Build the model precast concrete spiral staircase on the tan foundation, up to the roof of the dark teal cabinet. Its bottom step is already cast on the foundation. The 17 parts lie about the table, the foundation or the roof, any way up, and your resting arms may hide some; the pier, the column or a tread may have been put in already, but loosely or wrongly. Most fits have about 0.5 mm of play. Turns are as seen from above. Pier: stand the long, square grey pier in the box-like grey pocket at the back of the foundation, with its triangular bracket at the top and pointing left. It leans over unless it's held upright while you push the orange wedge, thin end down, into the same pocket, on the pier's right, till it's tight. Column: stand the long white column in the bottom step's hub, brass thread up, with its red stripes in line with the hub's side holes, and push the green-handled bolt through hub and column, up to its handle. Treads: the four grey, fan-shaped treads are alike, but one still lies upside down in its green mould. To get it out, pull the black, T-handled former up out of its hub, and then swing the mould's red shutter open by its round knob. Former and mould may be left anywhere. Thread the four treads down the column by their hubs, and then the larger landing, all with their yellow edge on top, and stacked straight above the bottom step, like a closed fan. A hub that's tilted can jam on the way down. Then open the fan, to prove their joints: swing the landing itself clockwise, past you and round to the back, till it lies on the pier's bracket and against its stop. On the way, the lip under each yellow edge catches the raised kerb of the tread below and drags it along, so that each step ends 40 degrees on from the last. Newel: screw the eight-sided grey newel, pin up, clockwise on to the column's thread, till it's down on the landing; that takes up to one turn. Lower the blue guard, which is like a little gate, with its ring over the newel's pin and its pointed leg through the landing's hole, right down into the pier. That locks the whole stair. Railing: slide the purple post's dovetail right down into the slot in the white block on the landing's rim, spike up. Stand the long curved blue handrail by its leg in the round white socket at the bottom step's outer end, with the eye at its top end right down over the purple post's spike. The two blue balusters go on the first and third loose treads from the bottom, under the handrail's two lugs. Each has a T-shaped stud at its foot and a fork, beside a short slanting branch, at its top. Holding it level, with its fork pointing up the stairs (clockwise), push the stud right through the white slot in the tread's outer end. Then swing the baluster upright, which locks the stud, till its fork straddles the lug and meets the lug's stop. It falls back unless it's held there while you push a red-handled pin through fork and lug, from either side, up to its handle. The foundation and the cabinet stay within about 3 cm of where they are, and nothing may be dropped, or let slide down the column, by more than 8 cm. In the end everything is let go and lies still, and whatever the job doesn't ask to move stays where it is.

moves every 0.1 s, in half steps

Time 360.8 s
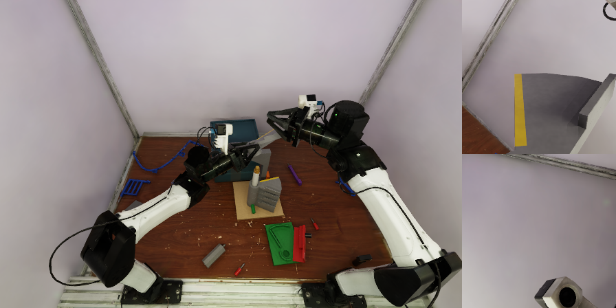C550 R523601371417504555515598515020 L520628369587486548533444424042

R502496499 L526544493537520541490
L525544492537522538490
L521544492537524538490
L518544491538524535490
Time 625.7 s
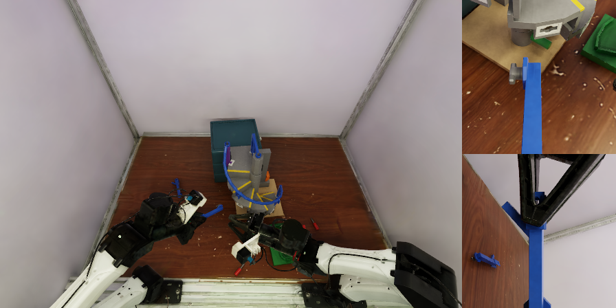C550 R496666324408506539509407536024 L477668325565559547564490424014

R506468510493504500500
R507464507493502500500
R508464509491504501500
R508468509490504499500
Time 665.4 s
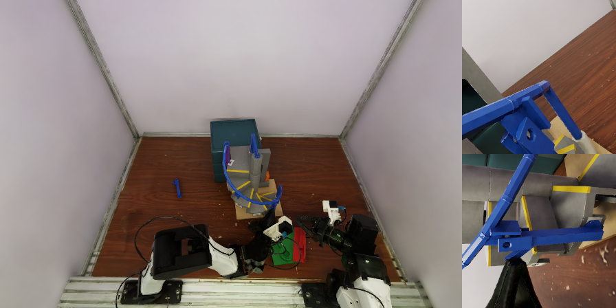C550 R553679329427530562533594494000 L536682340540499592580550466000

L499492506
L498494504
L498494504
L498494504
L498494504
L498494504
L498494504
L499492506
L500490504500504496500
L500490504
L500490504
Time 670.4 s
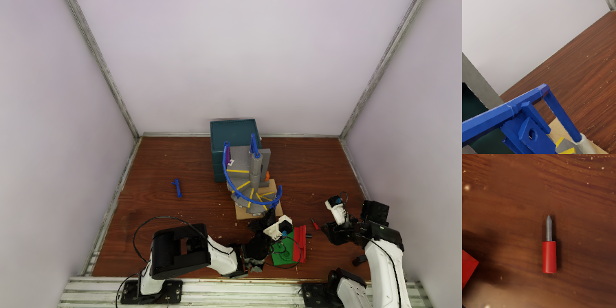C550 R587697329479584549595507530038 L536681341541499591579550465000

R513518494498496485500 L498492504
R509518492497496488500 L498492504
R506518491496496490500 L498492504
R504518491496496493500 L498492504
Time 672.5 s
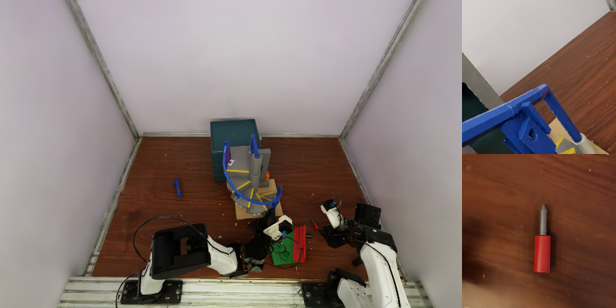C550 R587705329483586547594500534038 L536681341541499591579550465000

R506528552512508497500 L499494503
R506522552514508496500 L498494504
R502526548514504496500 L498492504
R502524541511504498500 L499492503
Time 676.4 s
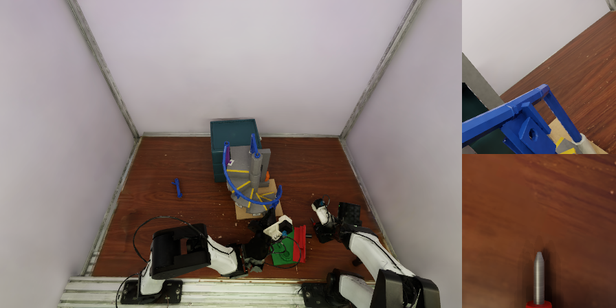C550 R585718336484587547595501532011 L536681341541499591579550465000

R491458477489498505491 L498494504
R488442484493496507491 L498494504
R482428485490494511491 L499494503
R474424481488490515491 L499494503
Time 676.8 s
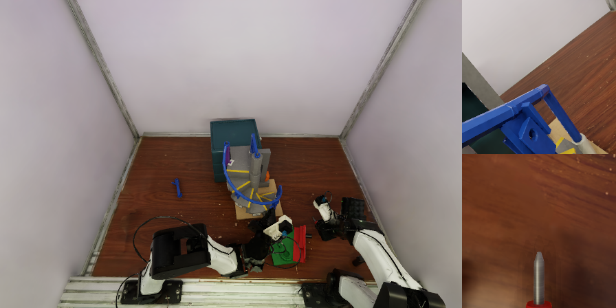C550 R584709335482588544595504532011 L536681341541499591579550465000

R459412476485486521491 L498494504
R452404471484482524491 L498494504
R439396469481478530491 L498494504
R430394466478474537491 L499494503
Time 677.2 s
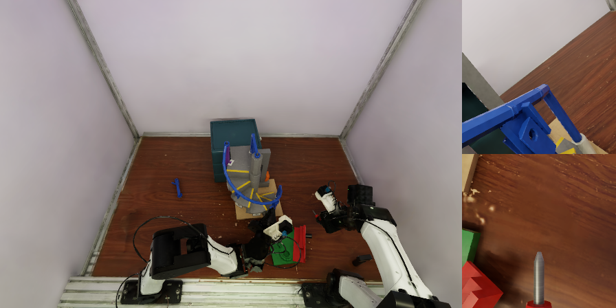C550 R579693335471588538592514537011 L536681341541499591579550465000

R421412467476470541491 L499494503
R415430465475468543491 L498494504
R413454465474466546491 L498494504
R414466466474468546491 L498492504
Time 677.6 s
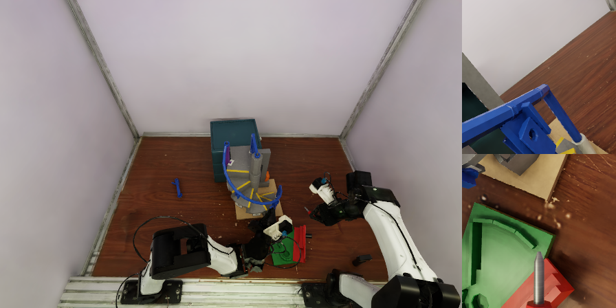C550 R569684334452584523582535546011 L536681341541499591579550465000

R415472468475468548491 L499494503
R416470470477470547491 L499494503
R420464474481472545491 L499494503
R429458480483476541491 L498494504
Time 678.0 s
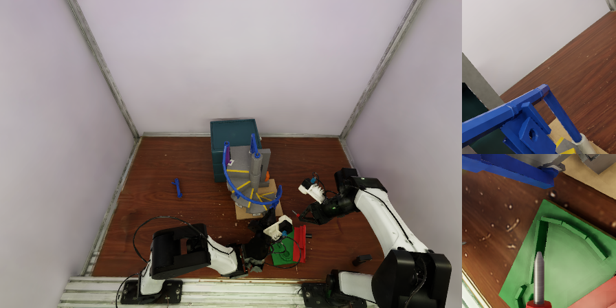C550 R558684331435576504567555550011 L536681341541499591579550465000

R448460485489482532491 L498494504
R458466493492488526491 L498494504
R464470499495492519491 L499494503
R465474505496494517491 L498494504
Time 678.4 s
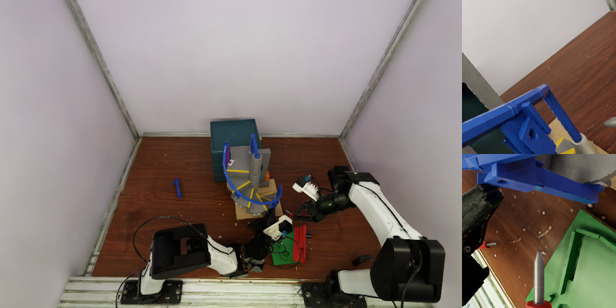C550 R552682331429570497559562552011 L536681341541499591579550465000

R469476507497496514491 L498494504
R478478506497500511491 L499492503
R481480507499500510491 L499494503
R480482510499500510491 L499494503
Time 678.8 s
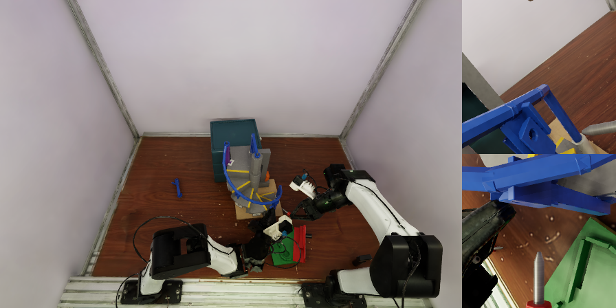C550 R550681332428569496557564552011 L536681341541499591579550465000

R477484512499498510491 L498494504
R477486512498498508491 L499494503
R482484509500500507491 L498492504
R487482506500500507491 L499494503
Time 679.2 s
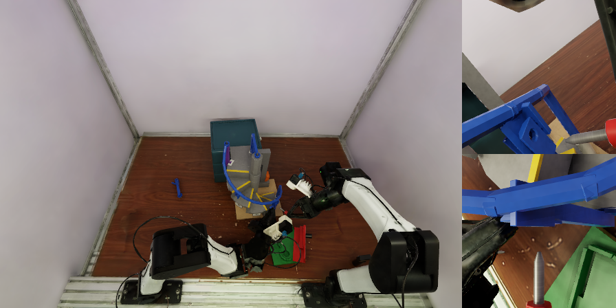C550 R548681333427569495557564552011 L536681341541499591579550465000

R490482504501500509491 L499494503
R491482501501500509491 L499492503
R491484501500500507491 L498494504
R491484501500500507491 L499494503
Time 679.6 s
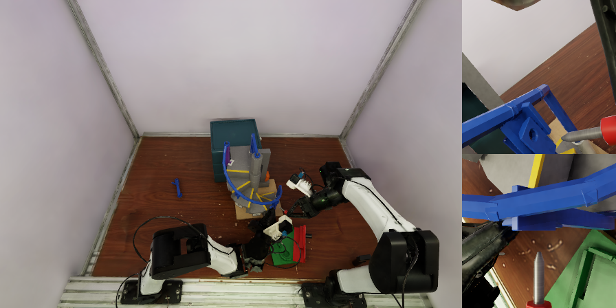C550 R548681334427568495556564552011 L536681341541499591579550465000

R493484500500500507491 L499494503
R493488497 L498494504
R497494495 L498494504
R499498494 L499494503
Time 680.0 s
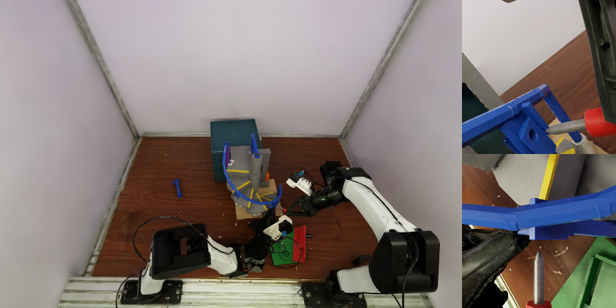C550 R547679334425566495555566552011 L536681341541499591579550465000

R500500496 L498494504
L499492503
L499494503
L499494503
L498494504
R498502504499500498491 L499494503
R494502506497500495491 L499494503
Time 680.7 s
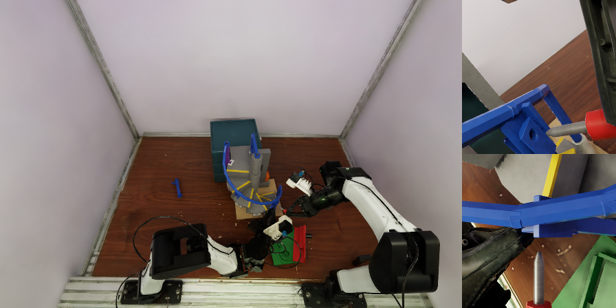C550 R547679333425566495554566552011 L536681341541499591579550465000

R495502508 L498492504
R500502507 L499494503
R505506504 L498494504
R505506504 L499494503
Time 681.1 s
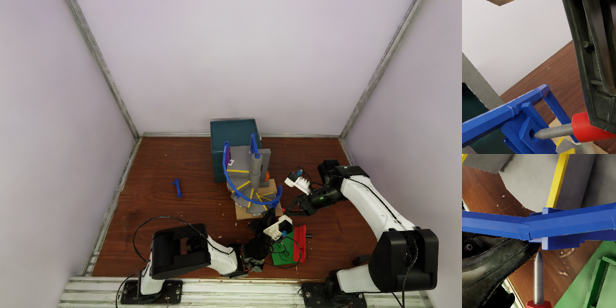C550 R546678334425566494554567551011 L536681341541499591579550465000

R507506503 L499494503
R507506503 L499494503
R506506501 L498494504
R504506502 L498494504
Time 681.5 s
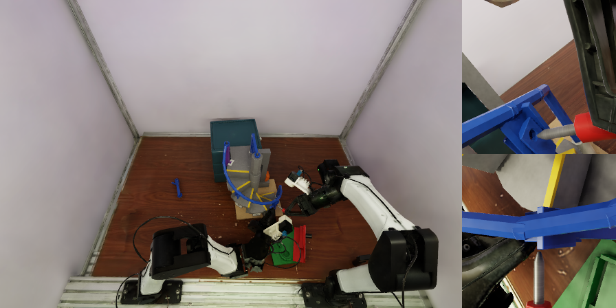C550 R546679334426566494555566551011 L536681341541499591579550465000

R504504502 L499494503
L499494503
L499492503
L498494504
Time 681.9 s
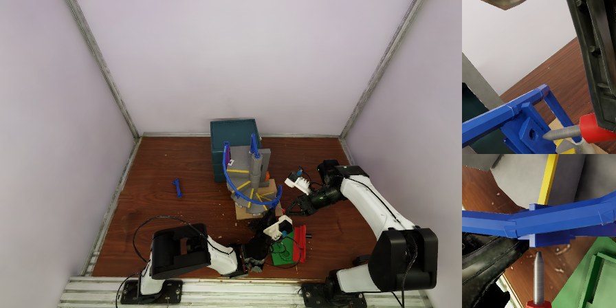C550 R546679334426567494556566550011 L536681341541499591579550465000

L498494504
R497500507 L499492503
R493500511 L499494503
R490500513 L499494503
R487500513 L499494503
R485500514 L499492503
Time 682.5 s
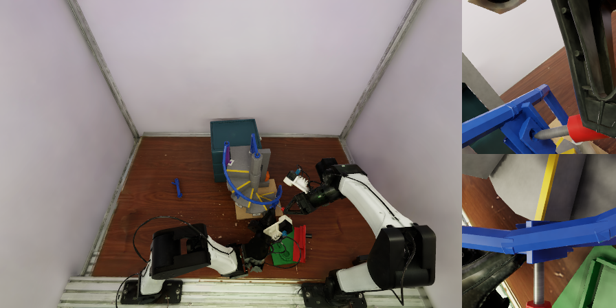C550 R545679335426567493556566550011 L536681341541499591579550465000

R486500516 L499494503
R486500516 L499494503
R486502516 L499494503
R486502516 L499494503
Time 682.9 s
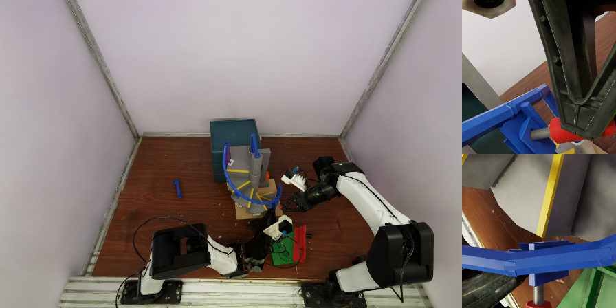C550 R544679337426567493556566549011 L536681341541499591579550465000

R486502516 L498494504
R484502517 L499494503
R484502517 L499494503
R484502517 L498494501
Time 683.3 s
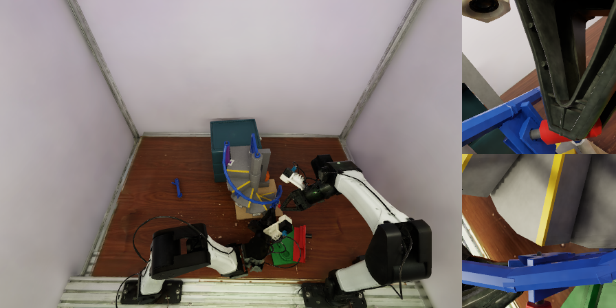C550 R543679338427568493557566548011 L536681341541499591579550465000

R500500500500500500491 L498494501
R500500500 L498494501
L500494500
L500494500
R498496504499500498491 L500494500
R496492509498500497491 L500494500
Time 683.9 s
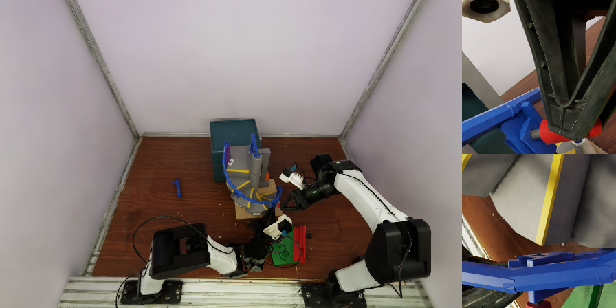C550 R543679338427568492558566548011 L536681341541499591580550465000

R493490516500498496491 L500494500
R489490521
R489490521506502501491
R488490522507506503491
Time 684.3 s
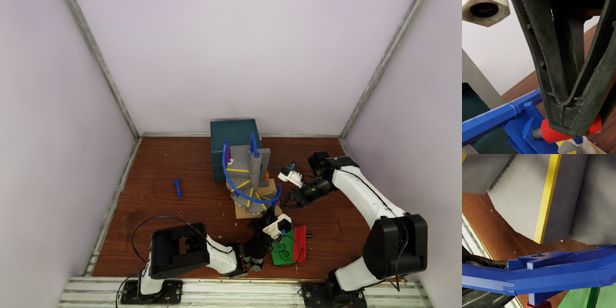C550 R542679339429570490559566547011 L535681342540499591580549465000

R489492521510508505491
R488492519512508509491 L503498498
R492492517516506511491 L503500498
R494492513516502511491 L505500497
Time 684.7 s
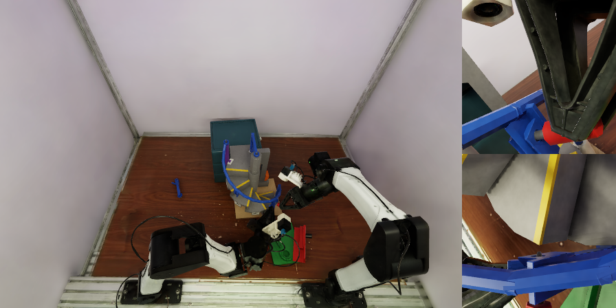C550 R542679339429570492559565547011 L535680342540499592581548465000

R494492513513496510491 L505500497
R493492511508492509491 L505502497
R490492513506492506491 L503502498
R487492513502492503491 L503502498
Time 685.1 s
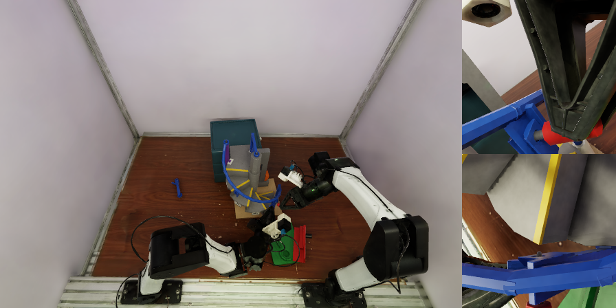C550 R542679339429570491558566548011 L535680342541499591580548465000

R484490517502498503491 L503502498
R486490523504502502491
R484490524507506503491
R483490527508508505491
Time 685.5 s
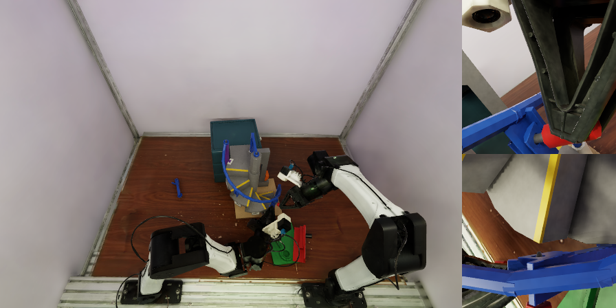C550 R542678339430571489559566547011 L536680342541498591581547465000

R483492527511510507491 L502504499
R485492526516508511491 L501506497
R486494523517506513491 L502508496
R489494523518502515491 L501512497499500506500
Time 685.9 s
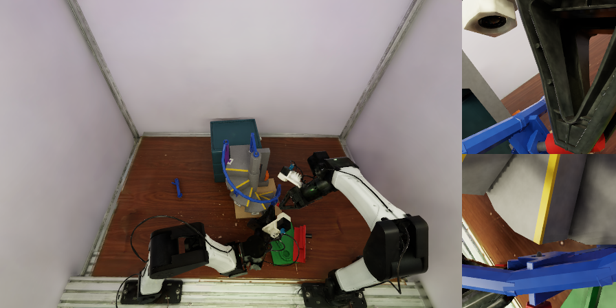C550 R542679339429570491560566546011 L536679342541497591581546465000

R490494522515498512491 L501512497499500506500
R489494521512494512491 L501512497499500506500
R485494521510492508491 L501512497499500506500
R481492523506492506491 L501512497
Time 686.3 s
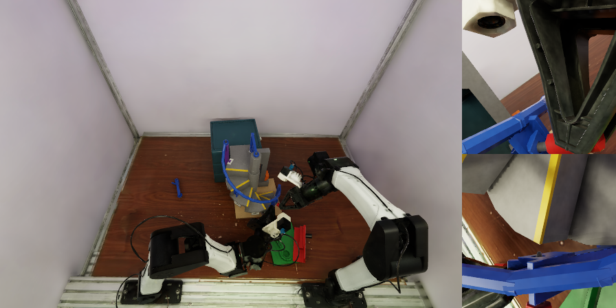C550 R542679339429570490559566547011 L536679342541497591581546465000

R484494524506498506491 L501512497
R486496523508504505491 L501512497
R487498517509504504491 L501510497
R488500512507502503491 L501510497
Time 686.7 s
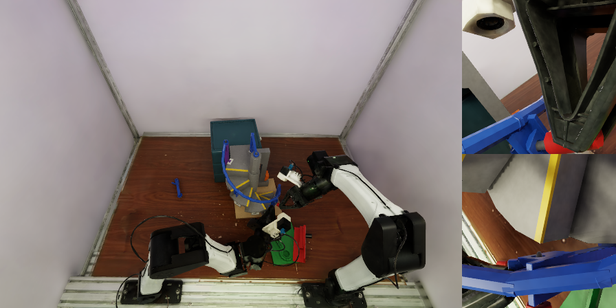C550 R542678339430570489559567546011 L536679342541497591581547465000

R493500511507502503491 L501510497
R496500509507504503491 L501508497
R496500509507502503491 L502506499
R496500509507502503491 L500504500
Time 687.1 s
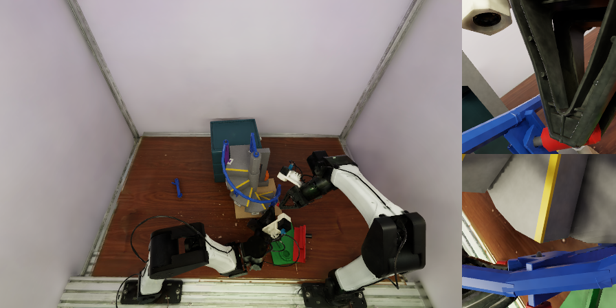C550 R542679339430570489559567546011 L536680342541498591581548465000

R496500509507502503491
R495500508507502503491
R495500508507502503491
R496500509507502503491
R496500509507502503491
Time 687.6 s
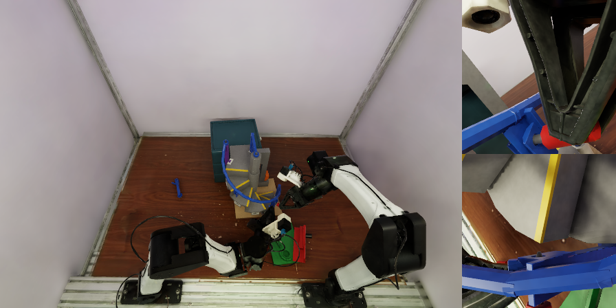C550 R542679339430570489559566546011 L535680342541499591580548465000

R496500509507502503491
R496500509
R496500509
R496500509
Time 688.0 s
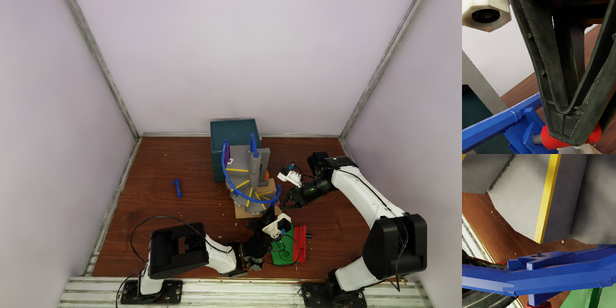C550 R542679339429570490559566546011 L535680342541499591580548465000

R496500509
R496500509
R499498506503500501491
R499498503500500500491
R495496510501496497491
R491494520500494496491
R488492522501502497491
R485492526504508500491
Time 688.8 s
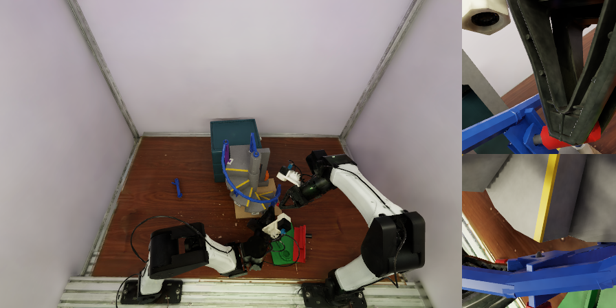C550 R542678339431571488560566545011 L535680342541498591581548465000

R485492526510512505491
R487494524516512511491
R489494521517506513491 L502502499
R492496517518498515491
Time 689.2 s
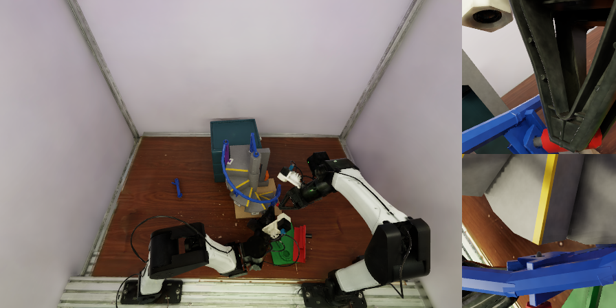C550 R541679339430571493561565545011 L535680342541498591581547465000

R492494517512490512491
R493494516509484511491
R490492518503484505491
R488492519497486499491
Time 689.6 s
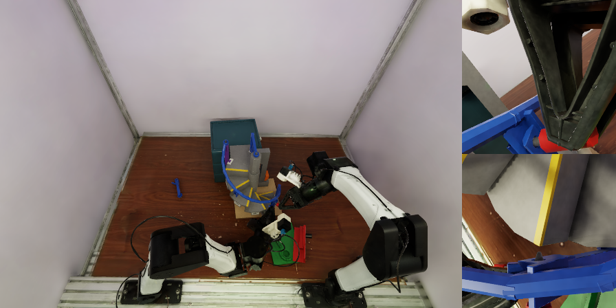C550 R541679339430570490559566547011 L536680342541498591581547465000

R485490521496494498491
R486490527500500496491
R483490529504508500491
R480490533507514503491
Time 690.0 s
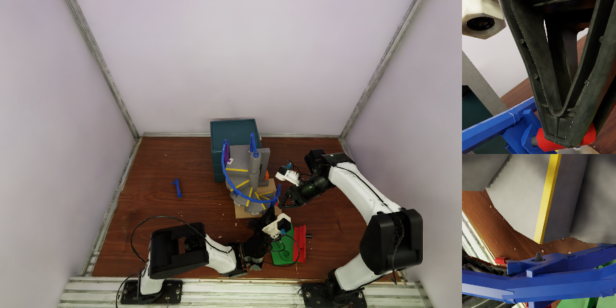C550 R541678339432572486560566546011 L536680342541498591581547465000

R482492532512516509491
R484494531519514512491
R489494528520508514491
R490496525518500515491
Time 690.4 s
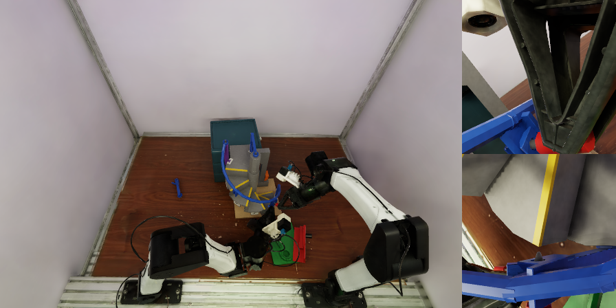C550 R541679339430571492561565545011 L536680342541498591581547465000

R491496524513492513491
R489496521509486511491
R487494524506486506491
R485492528501486502491
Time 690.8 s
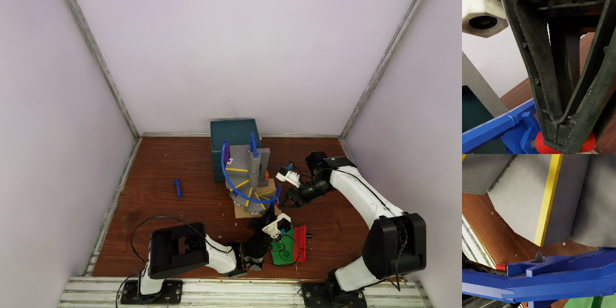C550 R541679339430570489559566546011 L536680342541498591581547465000

R487492529504496502491
R486494527508504502491
R488498522510504501491
R491500515507504500491
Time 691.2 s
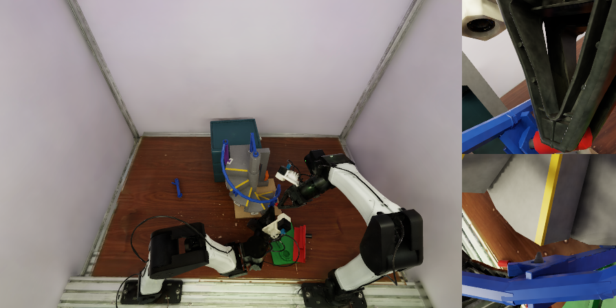C550 R541679339431571487559567545011 L536680342541498591581547465000

R495500515506502501491
R497500511506502501491
R497500511
R497500511
